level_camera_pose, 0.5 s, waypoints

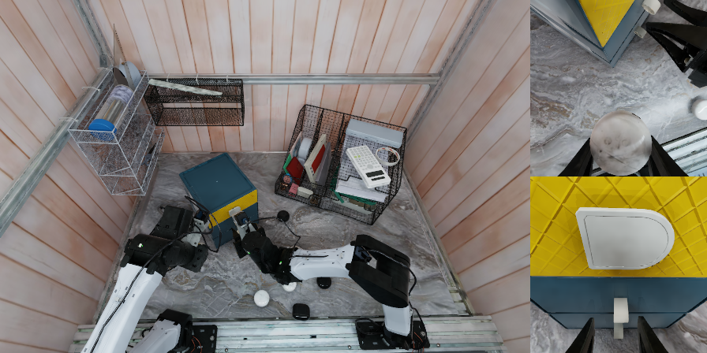R -86 770 405, -52 35 78, 83 -1 55, 39. L -193 707 291, 12 92 36, 93 2 -36, 48. Camera 888, 0 78 63, 100 0 0
R478692351448535578583499555039 L452677323512592536593502464048

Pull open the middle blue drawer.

R477693355448538577582498557034 L453676323516592537592500462042
